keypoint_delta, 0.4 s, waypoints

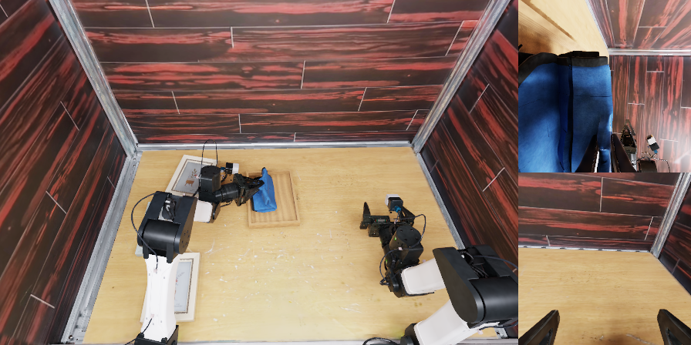R 369 762 490, 9 12 99, 99 -9 -8, 90. L 0 802 605, 89 18 42, 17 -98 6, 9. Camera 882, 0 77 63, 100 0 0

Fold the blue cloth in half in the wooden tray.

R500500500 L473503492494541494491522495
